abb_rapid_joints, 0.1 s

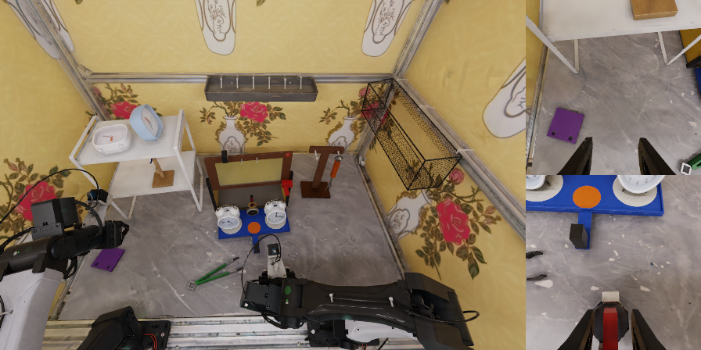R joints 78 72 37 -42 37 65, 150 -109 75, 64 5 -76, 13 -99 4, 33. L joints 15 51 57 -58 9 11, 236 345 215, 62 0 -78, 2 -100 1, 44. Camera -63 -63 801, 65 -2 -76, -2 -100 1
T_ROB_R: MoveAbsJ [77.6,72.0,37.4,-41.6,37.4,65.3], vmax, fine, tool0;
T_ROB_R: g_MoveTo 33.4;
T_ROB_L: MoveAbsJ [14.7,51.4,57.0,-58.3,8.9,11.3], vmax, fine, tool0;
T_ROB_L: g_MoveTo 44.2;

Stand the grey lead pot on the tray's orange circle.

T_ROB_R: MoveAbsJ [77.4,71.9,37.6,-41.5,37.2,65.0], vmax, fine, tool0;
T_ROB_R: g_MoveTo 32.8;
T_ROB_L: g_MoveTo 44.0;
